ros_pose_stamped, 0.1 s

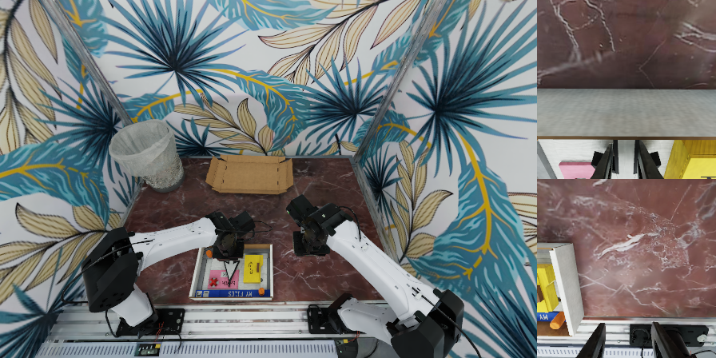R 180 -197 152, 8 0 -100, 0 -100 0, 41. L 192 61 44, -2 -1 -100, 0 -100 1, 20. Camera -38 -64 798, 62 -1 -78, -1 -100 1
right_pose: {position: {x: 0.1801, y: -0.1967, z: 0.1516}, orientation: {x: -0.999, y: 0.000, z: -0.040, w: 0.001}}
right_gripper: {position: 0.0412}
left_pose: {position: {x: 0.1924, y: 0.0614, z: 0.0436}, orientation: {x: 1.000, y: -0.002, z: -0.010, w: 0.003}}
left_gripper: {position: 0.0198}

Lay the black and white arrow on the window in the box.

right_pose: {position: {x: 0.1802, y: -0.1968, z: 0.1518}, orientation: {x: -0.999, y: 0.000, z: -0.041, w: 0.001}}
right_gripper: {position: 0.0405}
left_pose: {position: {x: 0.1933, y: 0.0626, z: 0.0429}, orientation: {x: 1.000, y: -0.007, z: -0.006, w: -0.002}}
left_gripper: {position: 0.0191}
